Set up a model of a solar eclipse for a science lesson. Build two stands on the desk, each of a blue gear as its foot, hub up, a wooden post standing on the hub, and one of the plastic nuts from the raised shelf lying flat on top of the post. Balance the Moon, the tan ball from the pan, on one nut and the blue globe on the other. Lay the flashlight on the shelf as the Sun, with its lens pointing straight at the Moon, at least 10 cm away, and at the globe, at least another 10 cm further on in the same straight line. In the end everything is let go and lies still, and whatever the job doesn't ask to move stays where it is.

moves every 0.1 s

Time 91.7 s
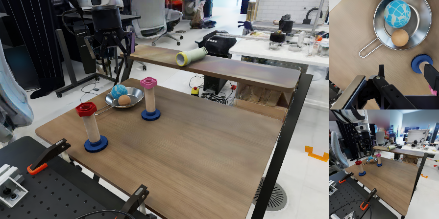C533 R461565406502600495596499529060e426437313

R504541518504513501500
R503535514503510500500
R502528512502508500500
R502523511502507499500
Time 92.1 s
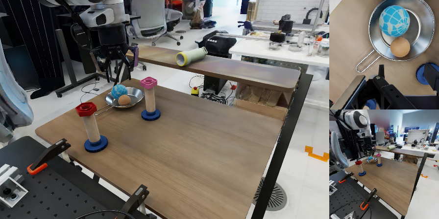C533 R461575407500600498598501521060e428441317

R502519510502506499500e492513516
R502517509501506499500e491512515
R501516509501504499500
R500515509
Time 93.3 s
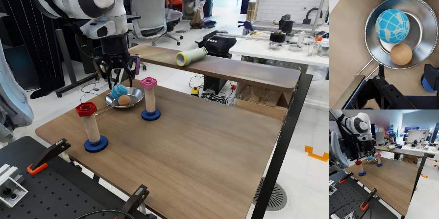C533 R461581409499600500599501514060e426445321

R501506506
R501505504
R501503503
hold
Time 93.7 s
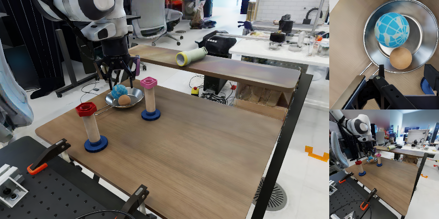C533 R461583410500600500599500515060e425446323

hold
R500498499
R500498499
R499499498
R499499498
R499499498
R499499498
R499499498
R499499498
R500514498
R500529498
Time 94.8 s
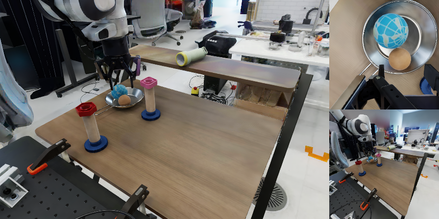C533 R462583410500600500599500515060e425447323

R500534498
R500537499
R500535501
R500524504
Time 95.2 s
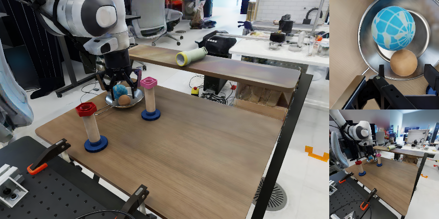C533 R462593408501600499599499515060e426451326

R500515506e497512509
R500508507e496508507
R501504507
R501503506
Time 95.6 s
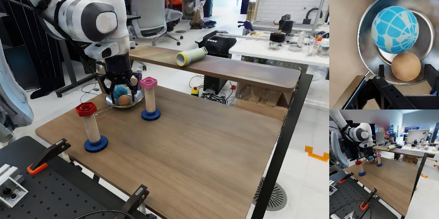C533 R461595409499600500599501514060e425453328

R501503505
R501504504500500499460
R501504502500500499460
R501503501500501500460
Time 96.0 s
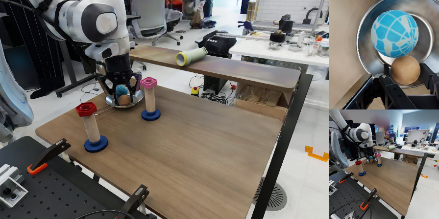C533 R462596410500600500599500515042e425454328

R501501501500501500460
R501500500500501500462
R500499500500500500467
R500481499500500500467
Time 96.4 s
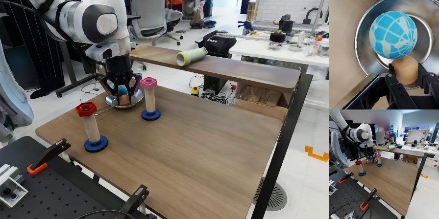C533 R462596410500600500599500514033e425454328

R499464499499499500467
R499441498497495499490
R497422495494492498490
R497411491491488497490
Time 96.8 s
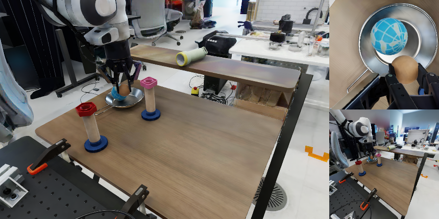C533 R462583413502600499598499518033e423449325

R497407488489486496490
R502414484489485496490
R508422482489485496490
R520445476489486496490
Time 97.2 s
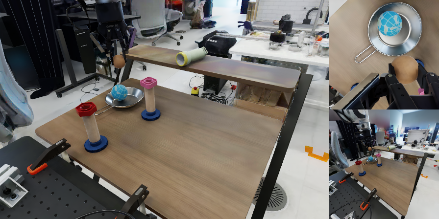C533 R462558412505599491595498532033e420440318

R530466472490487495490
R538484468490487495490
R543494466489486495490
R545496465489486496490
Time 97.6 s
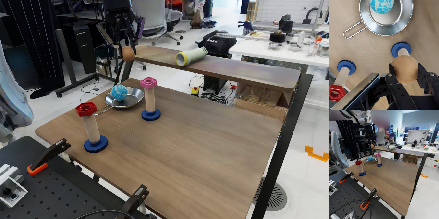C533 R473553405511598484590497544033e421438315

R535497472491489497490
R532501474491489496490
R529504476490488496490
R522504481491490496490
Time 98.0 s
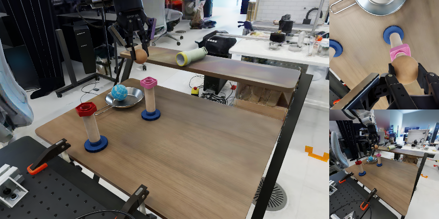C533 R482553399516597479584498554033e423438315

R516511485493492497490
R511514489494494498490
R509515491495495498490
R509515493496496497490
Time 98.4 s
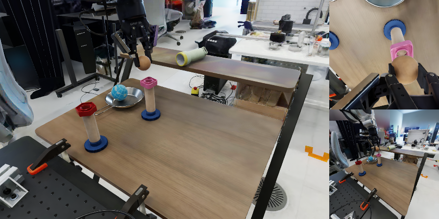C533 R483558397517595476582500558033e423440317

R509512495497496497490
R509510496497496497490
R508509496498496498490
R508508497498496498490
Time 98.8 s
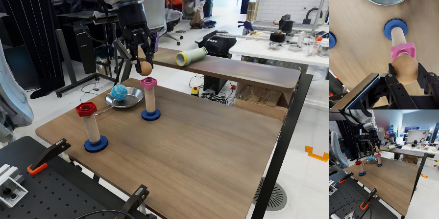C533 R484561396518595474581500559033e424441319

R508508497498496498490
R508506497498497498490
R508503497498497498490
R508500498499498498490
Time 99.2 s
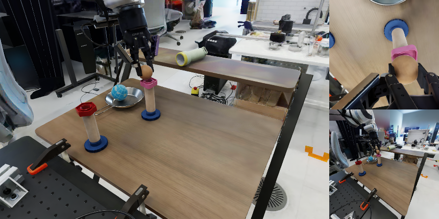C533 R484564396519595474580501560033e424442320

R507499498499498498490
R507498498499498498490
R507498498499498498490
R506498498
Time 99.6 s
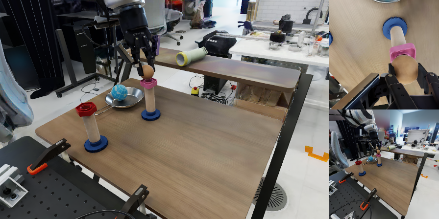C533 R485563396521594473579500561033e424443320

R503499499
hold
hold
hold
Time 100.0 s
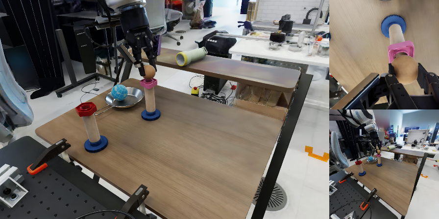C533 R486563395521594473578500562033e424443320

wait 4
R500501499
R501503498
R500503499
R500504499
R499505499
R499506499
R500506499
R500506498
